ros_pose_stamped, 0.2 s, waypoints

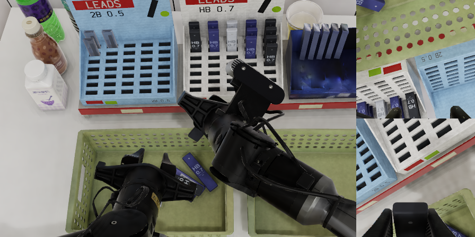R 339 39 215, 63 20 -75, -30 -82 -48, 19. L 264 136 189, 75 5 -66, 10 98 20, 30. Camera -3 -3 879, 44 14 -89, 10 -99 -10
right_pose: {position: {x: 0.3394, y: 0.0387, z: 0.2150}, orientation: {x: -0.906, y: 0.231, z: -0.301, w: 0.189}}
right_gripper: {position: 0.0193}
left_pose: {position: {x: 0.2635, y: 0.1358, z: 0.1890}, orientation: {x: 0.088, y: 0.908, z: 0.068, w: 0.404}}
left_gripper: {position: 0.0298}

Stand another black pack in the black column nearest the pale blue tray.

right_pose: {position: {x: 0.3396, y: 0.0388, z: 0.2152}, orientation: {x: -0.906, y: 0.230, z: -0.301, w: 0.190}}
right_gripper: {position: 0.0123}
left_pose: {position: {x: 0.2458, y: 0.1560, z: 0.1784}, orientation: {x: 0.014, y: 0.937, z: 0.025, w: 0.349}}
left_gripper: {position: 0.0305}
